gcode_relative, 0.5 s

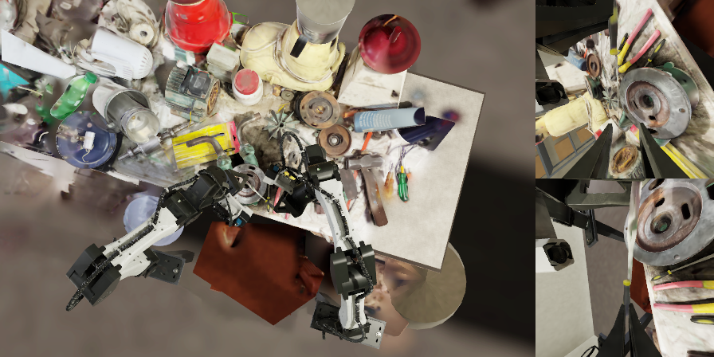R 259 -15 116, -49 53 -69, 74 -17 -65, 5. L 300 107 129, 51 -47 -72, -56 46 -69, 34. Camera 153 -19 1449, 13 4 -99, 29 -96 0

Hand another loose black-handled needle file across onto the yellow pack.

T1 G91 G1 X1.6 Y-0.9 Z-0.2 A-0.1 B-0.4 C-0.3 S0.0
T2 G91 G1 X0.0 Y-0.5 Z0.2 A0.0 B0.1 C-0.1 S0.0
